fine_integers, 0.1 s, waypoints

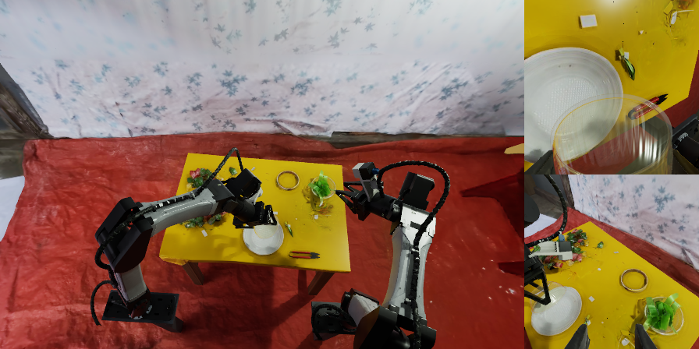R 284 -261 273, 60 70 -39, 74 -67 -6, 36. L 246 -43 98, -1 -55 -83, -7 -83 55, 81. Camera -141 -45 967, 55 1 -83, 5 -100 2
28408,-26066,27332,-20903,-8840,-13515,3570,24648,-4309,9769,25567,-861,164,8146

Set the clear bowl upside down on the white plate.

27182,-25818,25320,-21169,-7758,-11915,3590,24630,-4696,7967,28188,-1442,239,7776
